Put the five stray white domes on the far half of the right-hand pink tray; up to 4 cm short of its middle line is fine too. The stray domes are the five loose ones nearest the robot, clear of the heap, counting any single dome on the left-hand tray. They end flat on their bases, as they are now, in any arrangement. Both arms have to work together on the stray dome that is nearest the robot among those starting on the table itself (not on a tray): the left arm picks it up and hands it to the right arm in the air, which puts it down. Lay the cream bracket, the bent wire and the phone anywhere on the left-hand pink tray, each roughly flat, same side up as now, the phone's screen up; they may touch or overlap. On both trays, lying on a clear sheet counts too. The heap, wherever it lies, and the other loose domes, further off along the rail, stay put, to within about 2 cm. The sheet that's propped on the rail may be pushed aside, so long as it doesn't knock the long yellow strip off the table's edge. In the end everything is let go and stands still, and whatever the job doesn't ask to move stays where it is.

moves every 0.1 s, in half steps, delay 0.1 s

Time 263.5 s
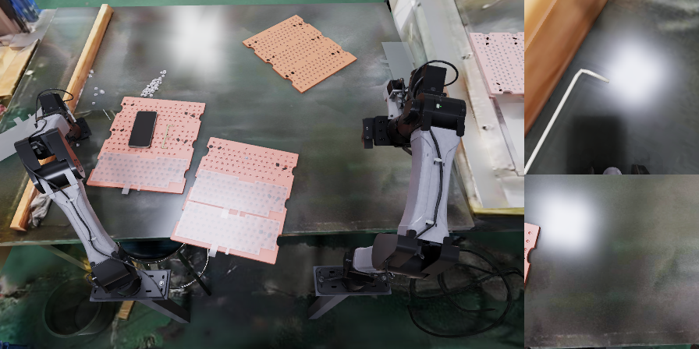C559 R571660372500589546600500500092 L333732430474584547588500548021

L505510495497502497492
L509510496
L509510496
L509510496
L509510496
L509510496
L507510495
L507510495
L506490499500500498500
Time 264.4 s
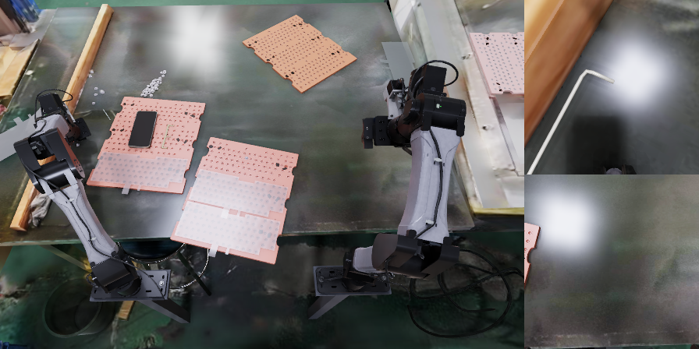C559 R571660372500589546600500500092 L333732430474584547588501548011

L506470501504500501500
L505452503508500502500
L507432506509500504500
L506414508513502505500
L506396510517502508500
L508378512521502509500
L507360516524502512500
L506364518524502512500
L506380518520502511500
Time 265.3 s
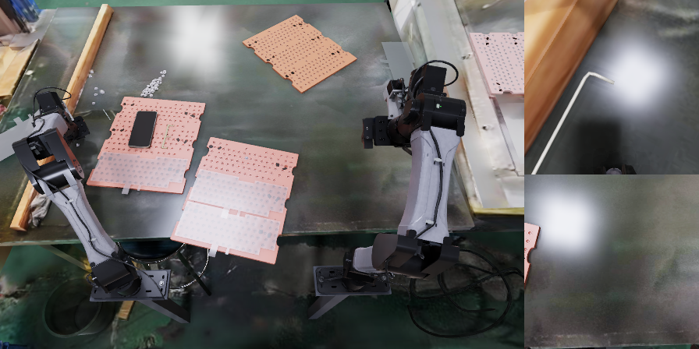C559 R571660372500589546600500500092 L333728430473583548588501548011

L507402514517502508500
L507412514515502507500
L505410513517502508500
L507410516517502508500
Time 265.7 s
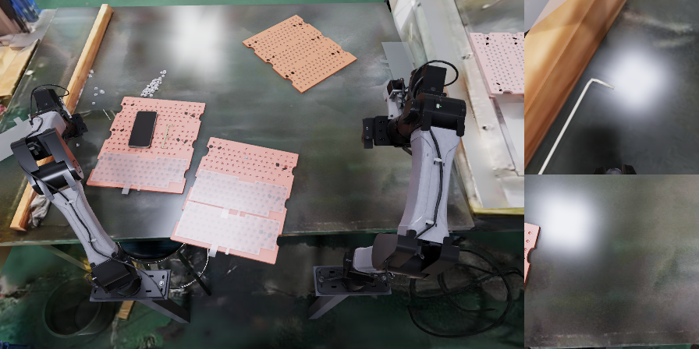C559 R571660372500589546600500500092 L333726430472583549588501548011

L507410516517502508500
L507410516517502508500
L505410515517502508500
L505410515517502508500
L503412515517502508500
L503416515517502508500
L503418515517502508500
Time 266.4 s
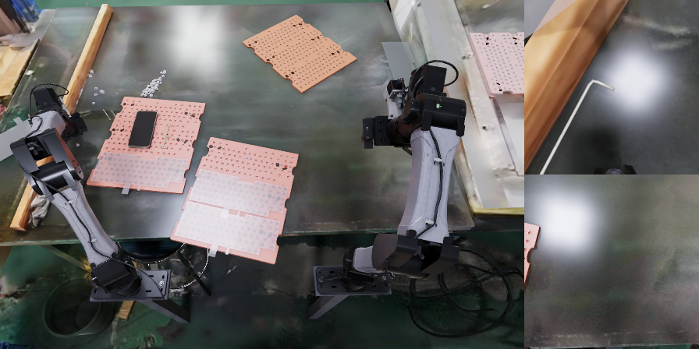C559 R571660372500589546600500500092 L333725430472582550588501548011

L503420513517502508500
L503420513517502508500
L503420515517502508500
L503422513515502507500
L503424513515502507500
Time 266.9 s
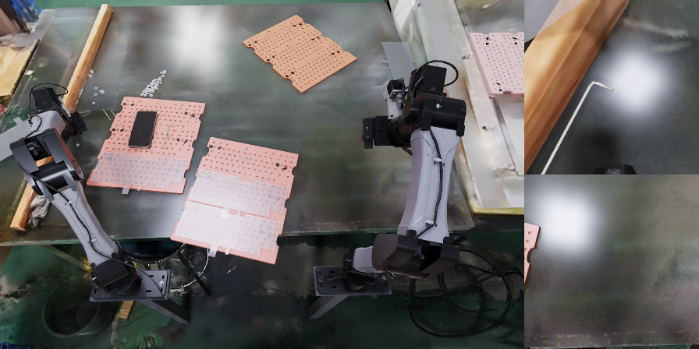C559 R571660372500589546600500500092 L333724430472582550588501548011

L503424513515500507500
L503424513515500507500
L503424513515500507500
L501424513515500507500
L501424513515500507500
L502430511515500506500
L502440511513500505500
